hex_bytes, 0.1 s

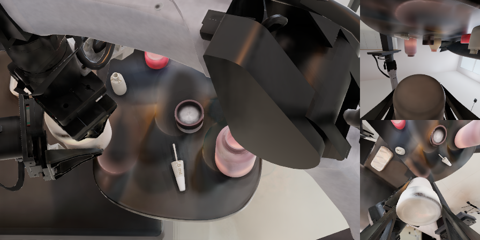R -160 544 263, 1 100 0, 71 -1 -71, 80. L -153 606 264, 96 18 20, -20 2 98, 70. Camera 1328, -4 91 41, 100 5 0

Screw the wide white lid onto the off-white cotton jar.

8037F08058017F98543DC7F67F380F81780A803443
